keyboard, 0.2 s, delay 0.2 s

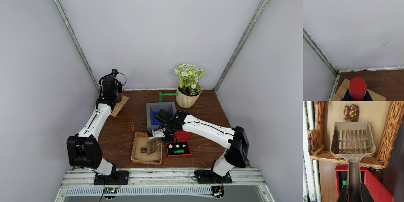R 67 718 298, -23 97 -3, -6 1 100, 19. L -249 526 617, -16 25 95, 96 27 9, 17. Camera 873, -1 76 65, 100 1 0

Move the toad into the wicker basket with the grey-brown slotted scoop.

R> d9 f1 e1 j1 x18 L> x17
